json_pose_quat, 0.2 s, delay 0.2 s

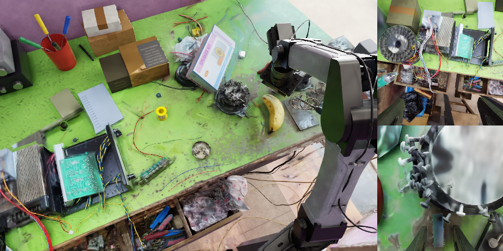R 360 -483 14, 8 -36 -93, -97 -24 1, 35. L 277 271 314, 51 0 -86, -2 -100 -1, 92. Camera 120 22 701, 37 -25 -89, -56 -83 0
{"right": {"position": [0.360, -0.483, 0.014], "rotation": [0.118, 0.776, -0.603, 0.144], "gripper": 0.035}, "left": {"position": [0.277, 0.271, 0.314], "rotation": [0.003, -0.964, 0.012, -0.266], "gripper": 0.092}}

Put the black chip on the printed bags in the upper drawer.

{"right": {"position": [0.362, -0.483, 0.019], "rotation": [0.115, 0.776, -0.603, 0.149], "gripper": 0.000}, "left": {"position": [0.277, 0.271, 0.315], "rotation": [0.002, -0.964, 0.012, -0.266]}}
